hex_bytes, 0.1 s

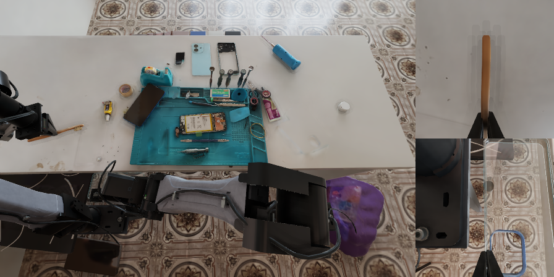R -218 595 25, -53 85 -2, -2 0 100, 2. L -503 573 227, 3 100 -4, -35 5 94, 6. Camera 607, 1 94 34, 100 -1 0

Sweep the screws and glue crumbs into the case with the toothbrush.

7E58048227FB806800FFF77A7F08007FE7FD84EFFF
